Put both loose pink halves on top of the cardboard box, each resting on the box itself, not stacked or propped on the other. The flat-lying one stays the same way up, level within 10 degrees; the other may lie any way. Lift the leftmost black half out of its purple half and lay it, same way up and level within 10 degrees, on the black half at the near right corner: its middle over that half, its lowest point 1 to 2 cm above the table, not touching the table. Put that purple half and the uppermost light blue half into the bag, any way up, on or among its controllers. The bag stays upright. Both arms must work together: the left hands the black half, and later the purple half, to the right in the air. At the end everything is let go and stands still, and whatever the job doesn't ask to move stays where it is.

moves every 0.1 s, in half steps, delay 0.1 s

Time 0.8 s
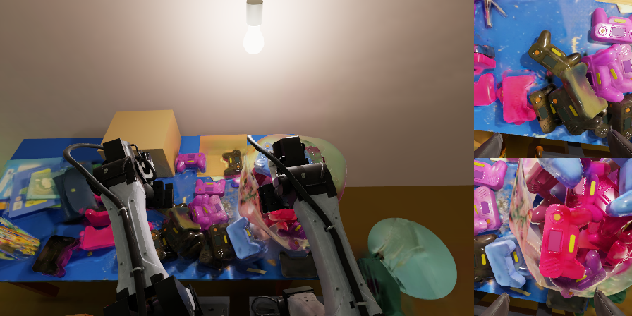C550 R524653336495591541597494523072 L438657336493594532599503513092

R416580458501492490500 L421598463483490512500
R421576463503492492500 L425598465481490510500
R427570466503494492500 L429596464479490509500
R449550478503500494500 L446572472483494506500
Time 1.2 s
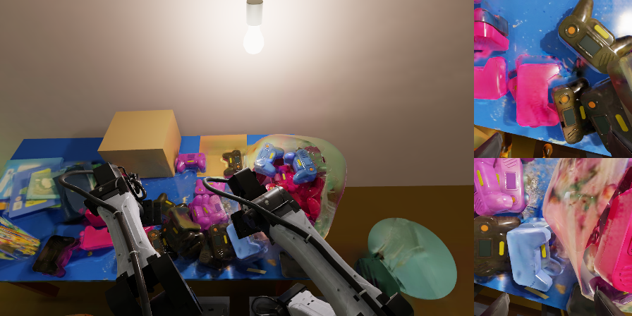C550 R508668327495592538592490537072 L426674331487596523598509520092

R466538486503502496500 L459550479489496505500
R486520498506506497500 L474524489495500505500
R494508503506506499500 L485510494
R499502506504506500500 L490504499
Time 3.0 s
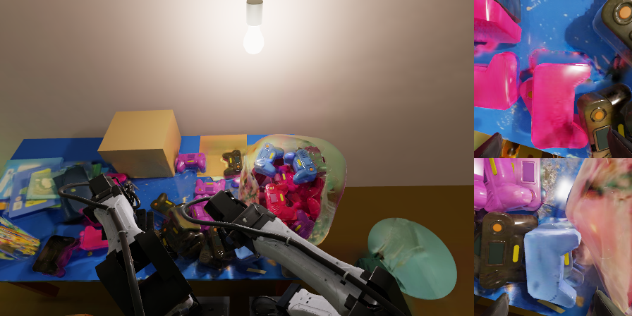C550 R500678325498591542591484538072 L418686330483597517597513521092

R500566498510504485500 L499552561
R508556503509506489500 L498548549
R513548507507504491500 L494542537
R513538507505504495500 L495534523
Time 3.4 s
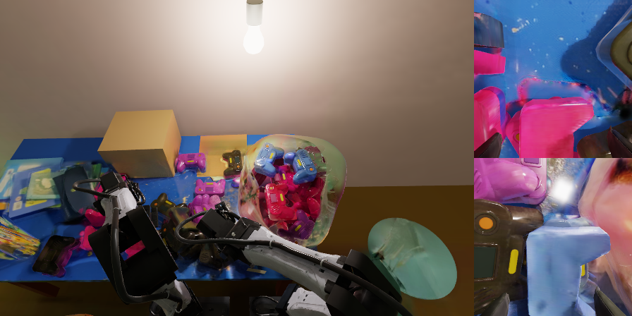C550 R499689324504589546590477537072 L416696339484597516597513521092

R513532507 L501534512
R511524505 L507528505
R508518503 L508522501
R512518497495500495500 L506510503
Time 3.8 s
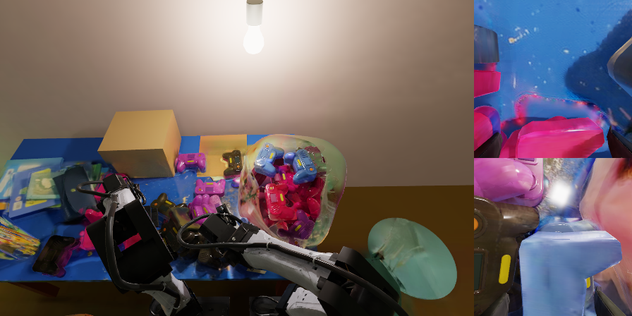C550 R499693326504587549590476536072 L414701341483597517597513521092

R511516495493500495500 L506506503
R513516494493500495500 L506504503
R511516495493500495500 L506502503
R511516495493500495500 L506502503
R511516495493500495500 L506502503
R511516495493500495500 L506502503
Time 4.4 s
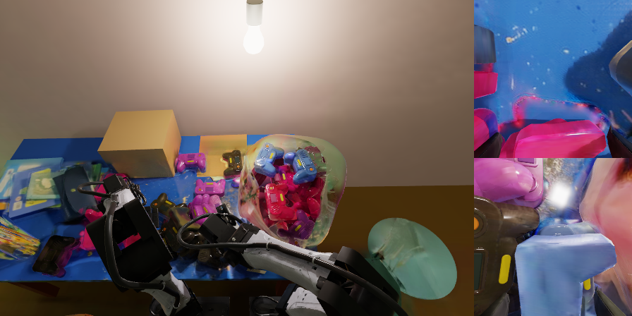C550 R499693326504587550590476535072 L414701341483597517597513521092

R511516495493500495500 L506502503
R511516495493500495500 L504500502
R511516495493500495500
R511516495493500495500
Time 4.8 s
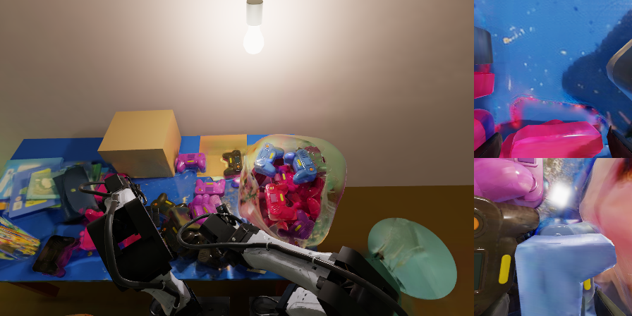C550 R499693326504587550590476535072 L415701341483597516597513522092

R511516495493500495500
R511516495493500495500
R511516495493500495494 L502500500500500500492
R511516495493500495494 L502500500500498500492
R511516495493500495500 L502500500500498500484
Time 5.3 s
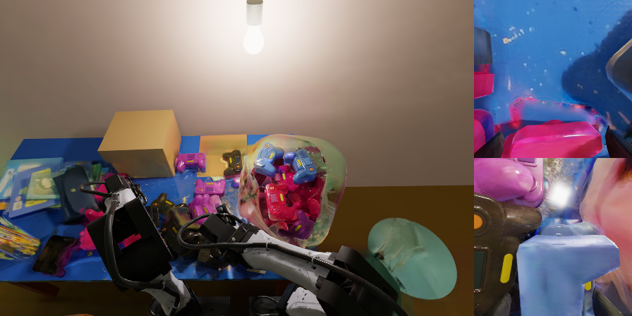C550 R499694326505587549590475536068 L415701341483597516597513522087

R506504499 L500500500500500500484
L500500498500500500484
L500500500500500500492
L500500500500500500492
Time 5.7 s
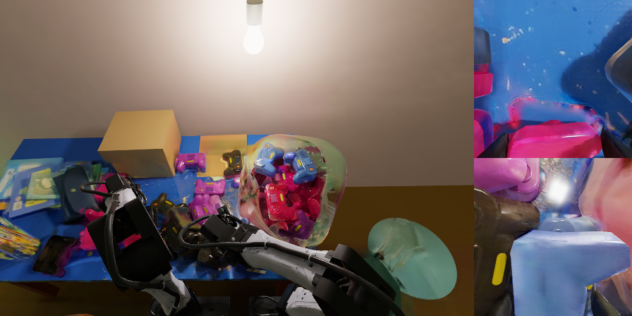C550 R500695325506587548590474536067 L415702341483597516597513522080

R500500496 L496494498500500500492
R498498496500500500500 L494490499
R497494494504502498500 L492468501
R495490493506504497500 L490448503
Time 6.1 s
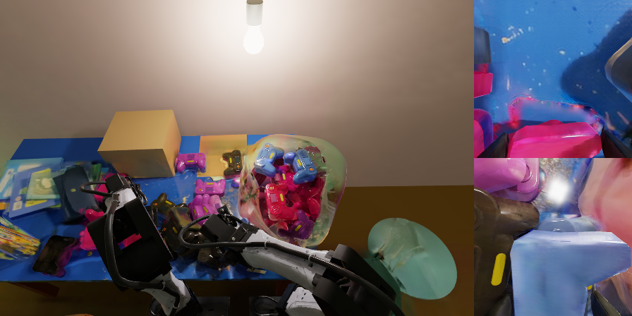C550 R500695326506587548590474536067 L416702341484597516597512522080

R493486495510506497500 L484408520
R492482497512508497500 L474374537511502509490
R492484501512508499500 L472344554515500510490
R489484509514506500500 L475332561517500510490
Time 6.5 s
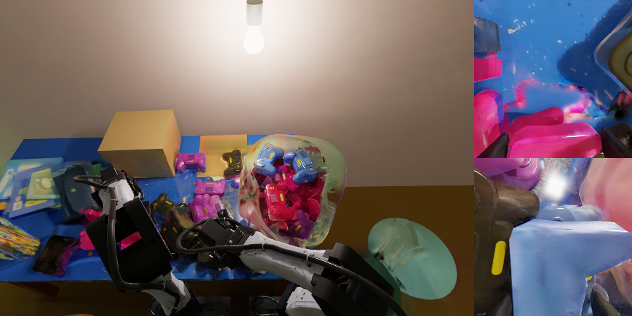C550 R501695323510587548589471535067 L416692340488599510597510522080

R490484513514504502500 L488338586527498509490
R489486511512504501500 L502354602535496506490
R489486511510502503500 L522380618540494499490
R489486511510502503500 L533396627543492493490
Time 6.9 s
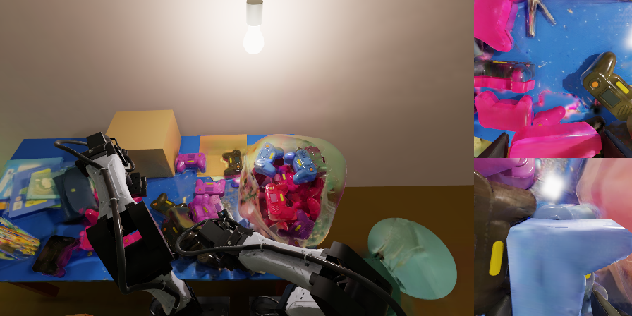C550 R501696323512587549589469533067 L414667353482596522597513523080

R489484511510502503500 L542402630545490489490
R489484511510500503500 L544400630547490488490
R489486509510500503500 L542400632547490488490
R491488507506500503500 L539402636547490488490
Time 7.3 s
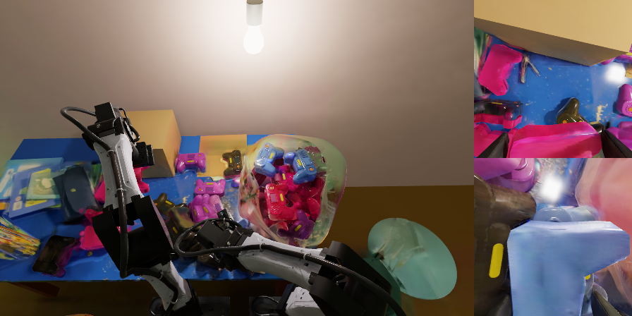C550 R501695324512586550589469532067 L420653373483589542596505528080

R495490505 L523422638541490489490
R495492505 L509442638535492492490
R495492505 L493468624527494493490
R494492503 L485482611522496495490
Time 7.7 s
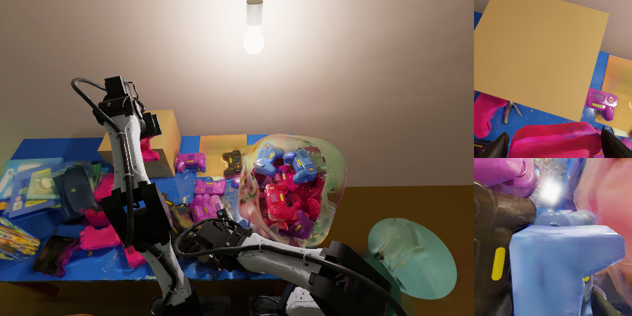C550 R501695324512585552590468531067 L423643396483580557595497532080

R496496500 L478488601522498499490
R498498500 L478492597522500501490
L479514589520502502490
L480534585518502502490
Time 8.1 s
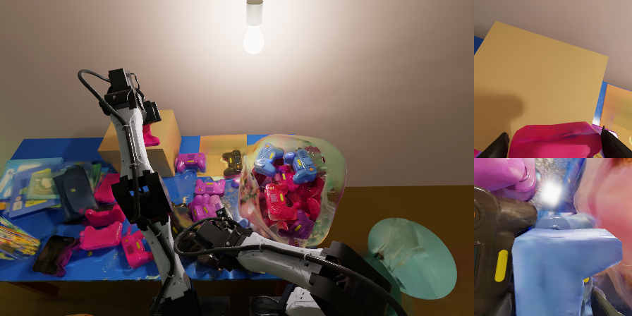C550 R500694324511585552590469531067 L418645413481574564594495533080

L491552556508502499490
L500560530498504496490
L504556514496504497490
L504556514
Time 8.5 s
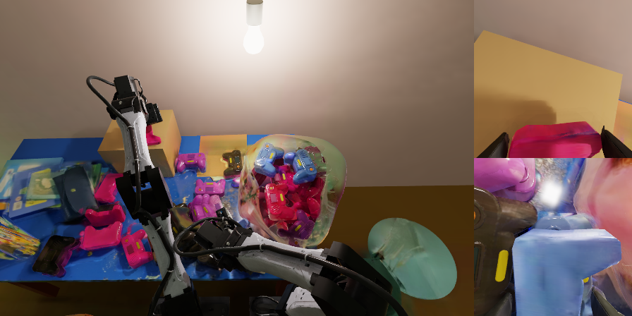C550 R500694324511585552590469531067 L415653422481572567594494534080

L505550507
L508528501
L510500499
L510498499
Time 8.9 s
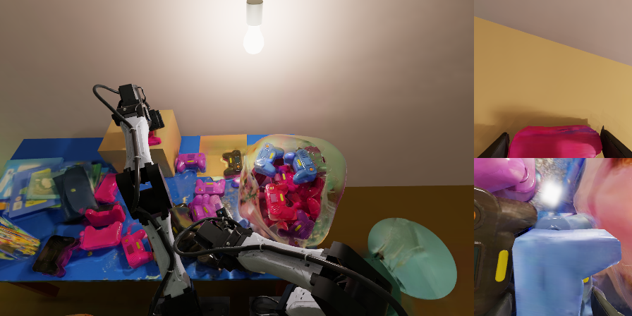C550 R500694324511585552590469531067 L415662423481573566594494534079

L510498499
L510496499
L510496499
L508496499
L508496499
L508496499
L508496499
L508496499
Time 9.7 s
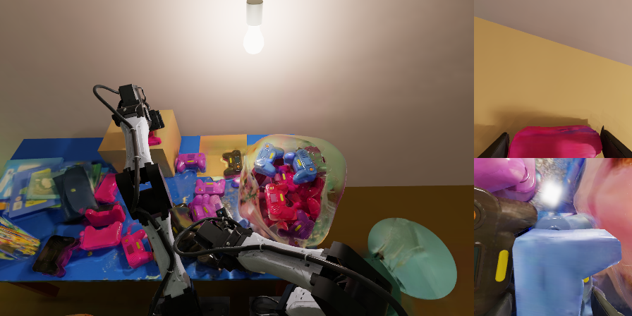C550 R500694324511585552590469531067 L415662423481573566594494533079

L506498499
L506498499
L504498502
L504498502
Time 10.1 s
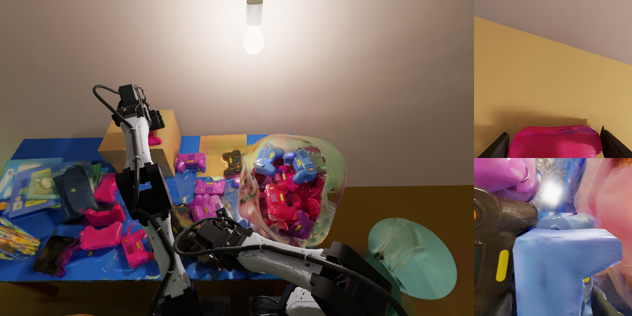C550 R500694324511585552590469531067 L415661423482573566594494533079

L502496502
hold
hold
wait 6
L498498502
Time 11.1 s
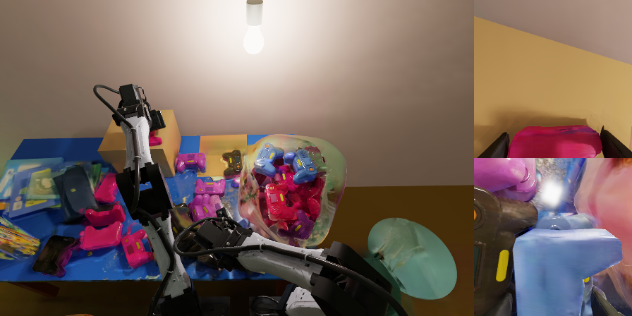C550 R500694324511585552590469531067 L416661423483573566594493532079

L496498502
L496498500
R502500500500500500492 L496498500502498500514
R502500500500500500492 L496498500502498500514
R502500500500500498484 L494498501502498500510
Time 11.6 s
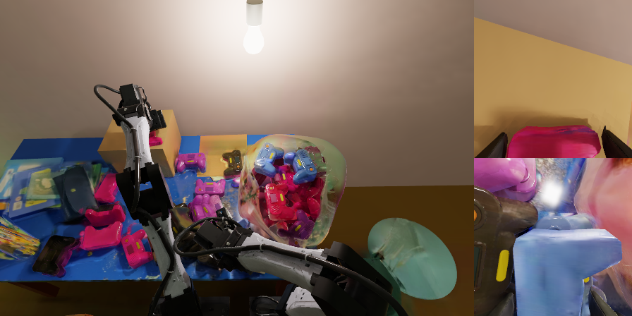C550 R500694324511585552590469531061 L417661423484573566595493531087

R502502500500500498484 L488500497
R502502500500500498484 L488500497
R502502500500500498492 L490500497
R502502500500500498492 L494502497
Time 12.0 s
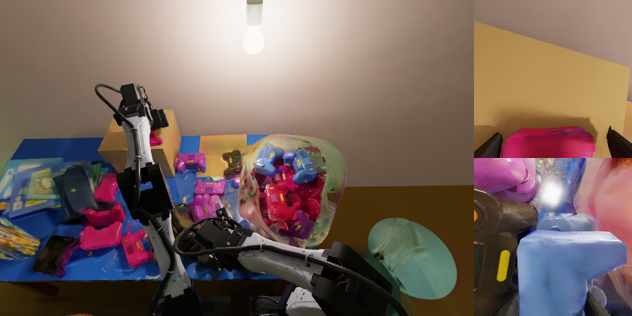C550 R500694324510585552590470531054 L417661424484573567595493531091

R500494500500500498492 L496492497
R500486500 L496480497502498502500
R500456502 L496450498506498503500
R497430504 L494422499513496505500
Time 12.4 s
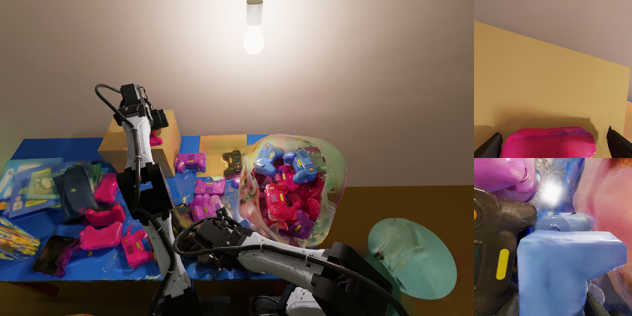C550 R500693324512585551589468532054 L418661424484573567595493531091

R496394502504500503490 L498392486517496506500
R500372498505500505490 L506386465513496507500
R507354495505502507490 L521394421504498503500
R512346497505504507490 L531390391502498502500
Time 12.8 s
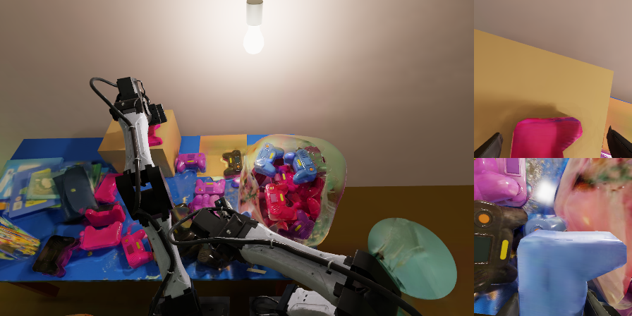C550 R502676323513585550589467532054 L419652421484571568595492531091

R542376513503510512490 L525412360494500501500
R568408532504518516490 L512444349486502500500
R593454539498520514490 L470492353480506500500
R595482539493514511490 L435524363476512503500
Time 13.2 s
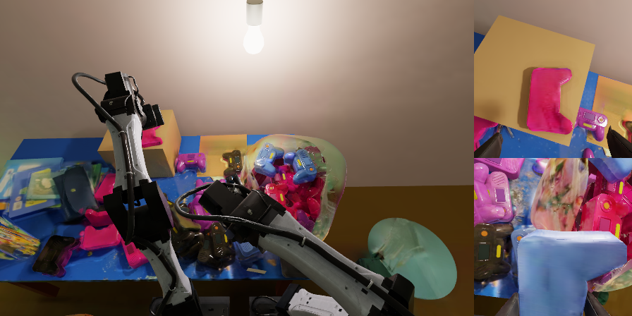C550 R512655327513585552595474519054 L422638395483575564594493532091

R587498540491510511490 L412546374474518505500
R581504539491506511490 L407552384475522507500
R583506538491504511490 L410550392479528509500
R585506540492504513490 L410546392479530509500
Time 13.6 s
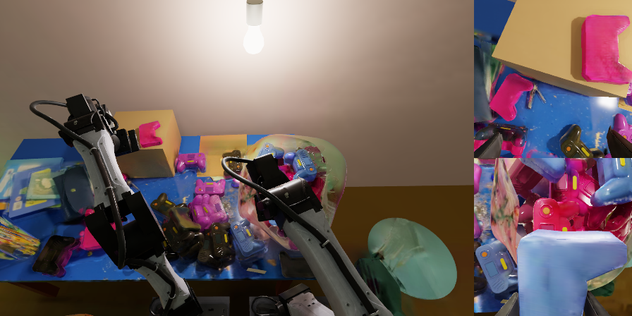C550 R528654334515586548598481505054 L406647376485583553595498531091

R586518546492504515490 L410542392481532508500
R585528554492504517490 L409544394481532508500
R559562541493496513490 L409556396479532507500
R531590526497490510490 L405570399474532505500
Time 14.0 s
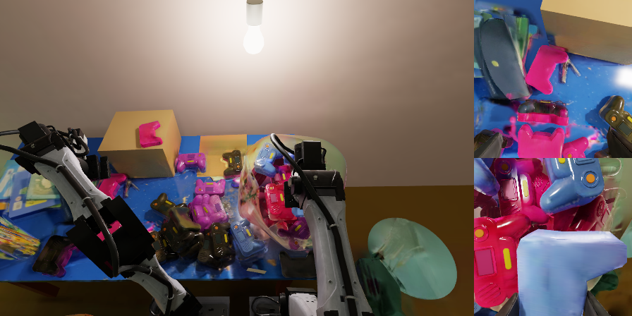C550 R545657342515588545599487493054 L389652356485588545597504523091

R504602503493488507490 L399572401474532505500
R497596490489490505490 L395562402477532507500
R495564493493494505490 L391552400479530511500
R497546490495496505490 L391552398479530511500
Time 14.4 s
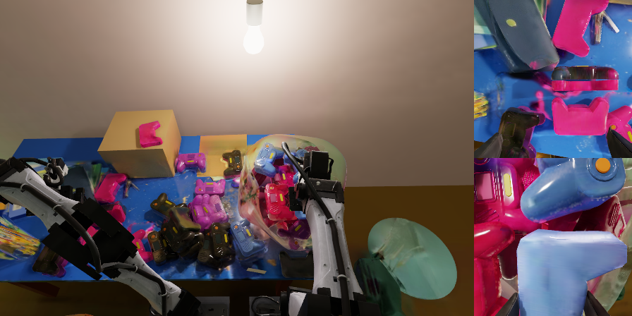C550 R548669345512588545599489496054 L373664338490594534599506513091

R499530492495496505490 L397552402477528509500
R499522492494496503490 L402552405477528509500
R499518494496498502490 L425542428481524506500
R499518494 L445530446485520506500
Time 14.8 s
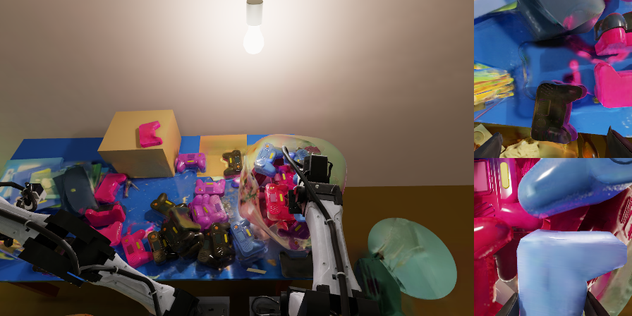C550 R548672345511589545599489497054 L357672322490596525599510503091

R499518492494498503490 L470518471490514503500
R499516492494498503490 L484510488494510503500
R499514494 L493508493498506500500
R500512496 L493508493
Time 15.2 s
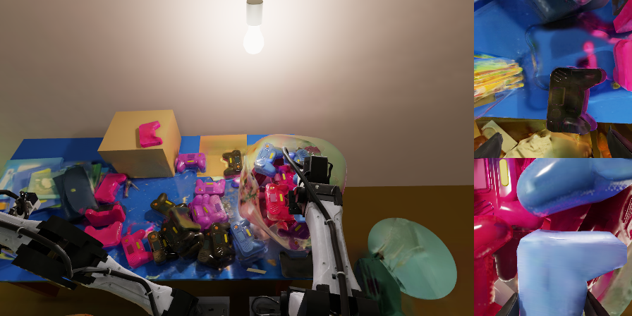C550 R548673345510589544599490497054 L352674318489597522599512497091

R500508496 L495508495
L493508495
L495508495
L498508496
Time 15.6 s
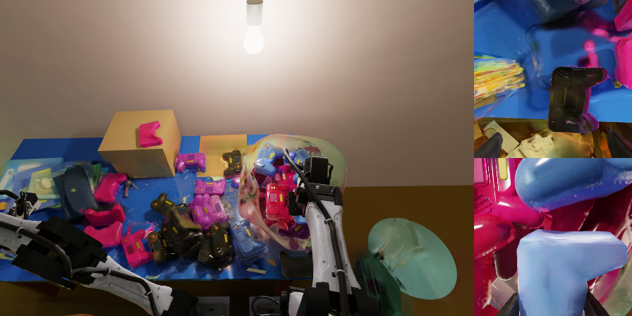C550 R548674344509590543600490498054 L352674317489597522599513495091

L500504498
hold
hold
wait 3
R500500500500500500514 L500500500500500500460
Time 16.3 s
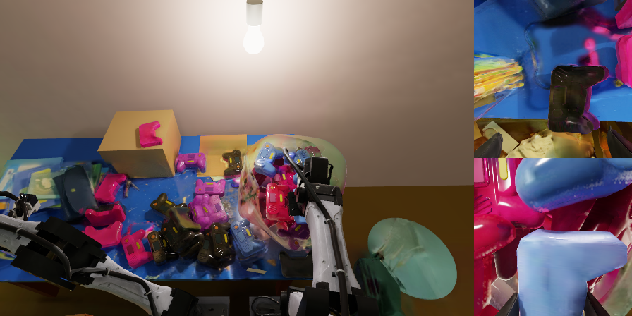C550 R548674344509590543600490498053 L351674317489597521599512495091

R500500500500500500513 L500500500500500500460
R500500500500500500508 L500500500500500500476
L500500500500500500494
hold
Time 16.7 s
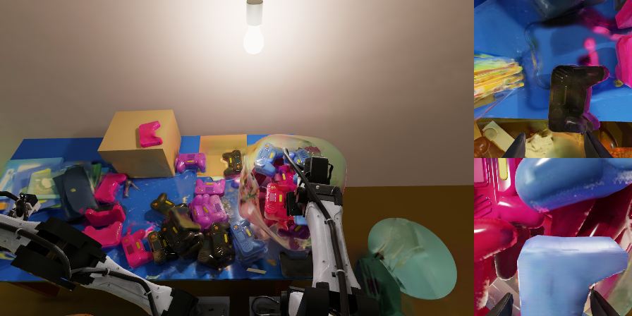C550 R548674344509590543600490498065 L351674317489597521599512495049

hold
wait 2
R500494500 L500510504496500500500
R500486500 L501520506494498501500
R500464500 L504544516488498499500
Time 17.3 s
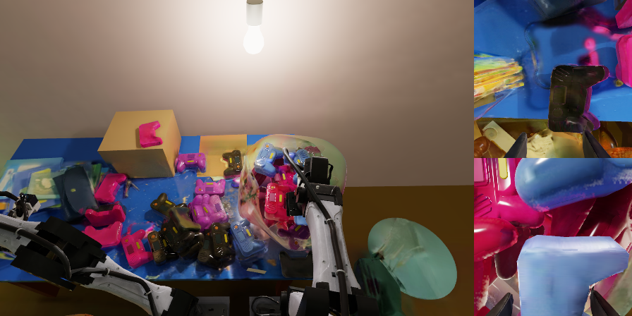C550 R548674344509590542600491498065 L351674317489597521599512495047

R501440506 L513568523482496498500
R496404515510500499500 L517584528477496497500
R490386513510500499500 L518586530477494495500
R473376507508506503500 L505576522483494496500
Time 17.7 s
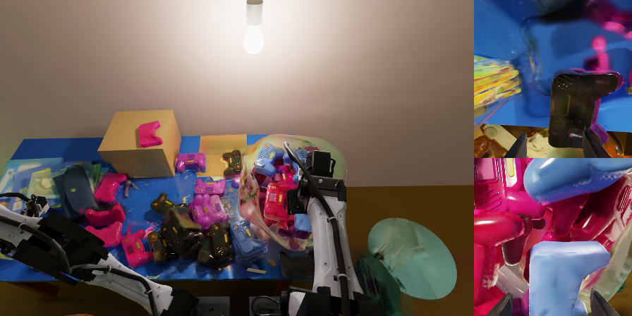C550 R547667342509592539600491499065 L351683320487598514599514494047

R458374505507514507500 L495570513488494497500
R438398503500538520500 L495558507492494497500
R428422503494560531500 L497550506494496497500
R424454503489578540500 L499538508
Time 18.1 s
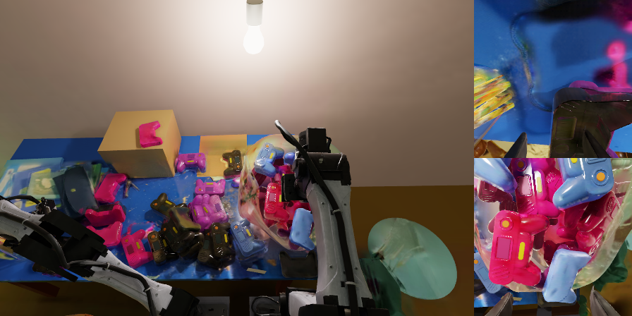C550 R539650340505593535600497493065 L349692321488599509599513496047

R422468503487590544500 L499528510
R420476502486596548500 L501516510
R415478500486596550500 L501508512
R411478499484596552500 L501504512
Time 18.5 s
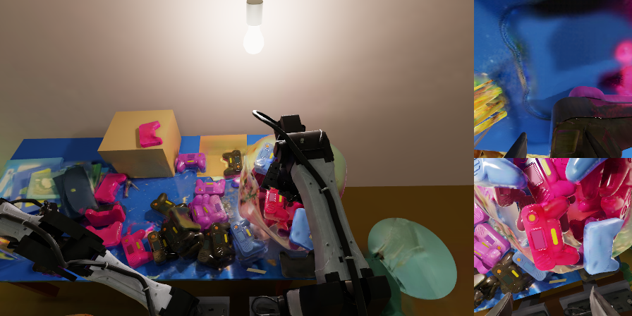C550 R527647339498597523589512455065 L348696321490599507599511496047

R409478495482594555500 L501504512
R407478495480594555500 L501504512
R404478491476592555500 L501504512
R408478493476586553500 L503504510
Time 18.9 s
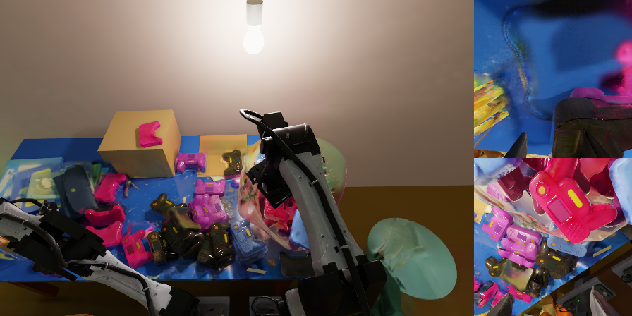C550 R514646337483597517556523421065 L348696322489599507599511496047

R411478497478582551500 L503504506
R429482498483566540500 L504504502
R447486492485552530500 L502504498
R471490491490534519500 L502504498
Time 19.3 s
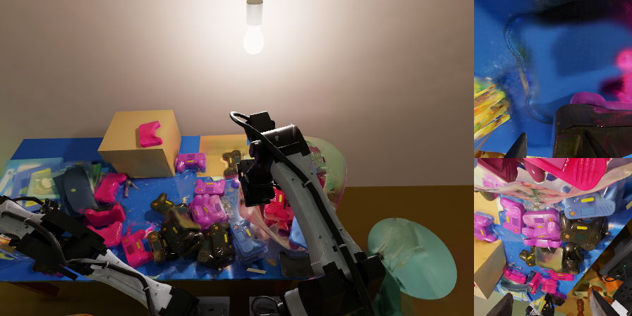C550 R502644338469593517518523404065 L348696323488599507599512496047

R483488492495520511500 L504504498
R489486493501510506500 L504504500
R491486495503504506500 L504504500
R491486495504502503500
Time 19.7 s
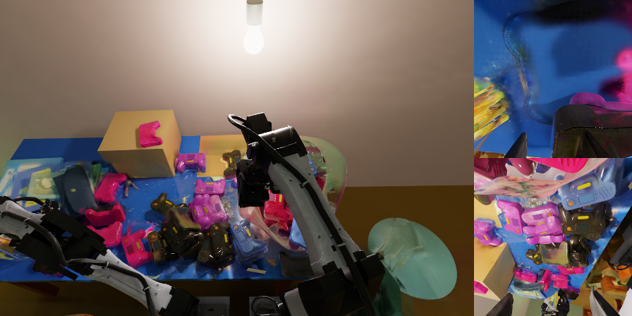C550 R500644337466593516507519402065 L348696323488599507599512496047

R491486495504502503500
R493488495
R496492498
R498496500
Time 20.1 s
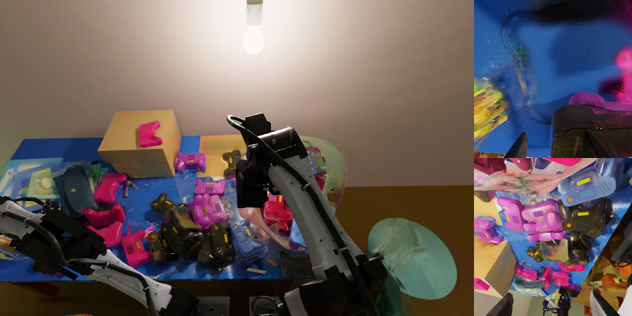C550 R499643336465592517505520402065 L349697323489599507599512496047

hold
hold
hold
R500500502502498500473 L500500500500500500460
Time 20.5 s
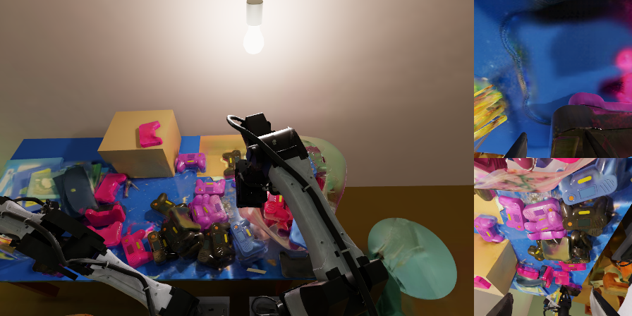C550 R499643336465592518505521402065 L349697323489599507599512496047

R500500502500498500473 L500498500500500500460
R500500500500498500488 L500500500500500500477
L500500500500500500492
L500500498500500500492
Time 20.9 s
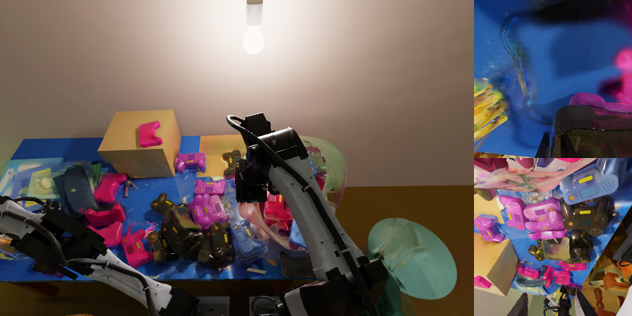C550 R499643337464592518505521402039 L349697323488599507599512496009

L500500498500500500492
L500492500
L500484500
L500458502
L499432506
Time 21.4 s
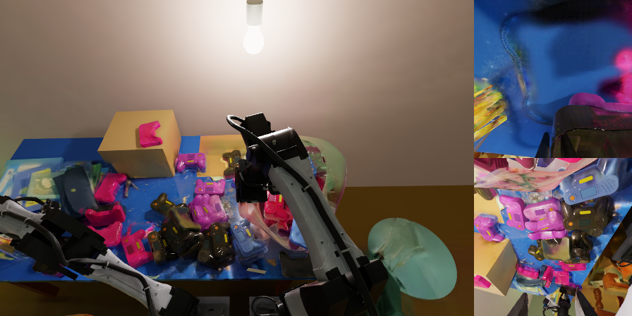C550 R499643337464592518506521402039 L350696322490599506599510496009

L496398515503500508492
L502380518505500507492
L529390521505492505492
L547406523505486505492
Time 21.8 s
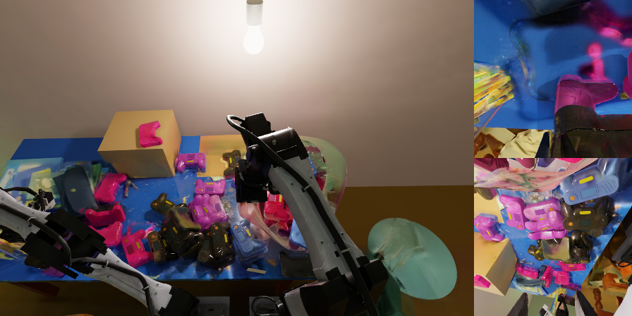C550 R499643337464592518506521403039 L352682323491599506600509496009

L577430521504476500492
L597426517506470501492
L613424515506462503493
L619430516506456503493
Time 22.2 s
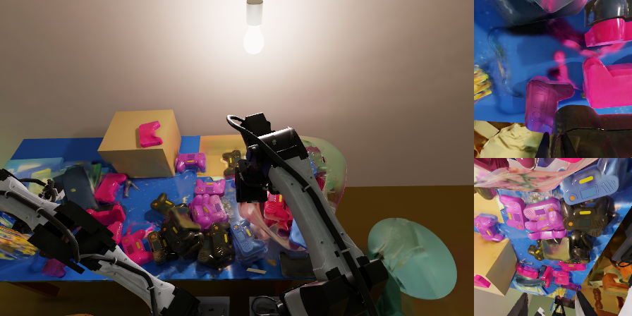C550 R499643337464592518506521403039 L366676327496600504600503505009

L631436518506450499493
L637442520508446497493
L643444519508442497493
L645446519508438497493
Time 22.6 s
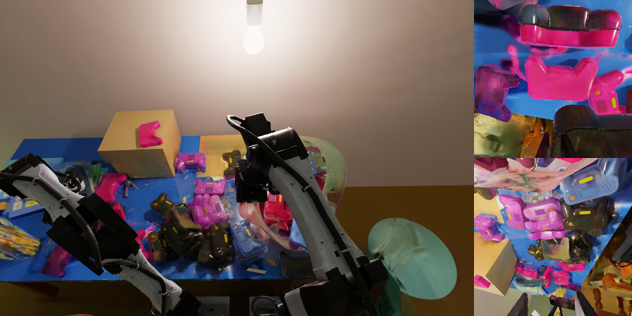C550 R499643336464592518506521403039 L389670330499600503597500525009

L650448520509434493493
L651454516509430489493
L655460514510424487493
L657464513510420485493
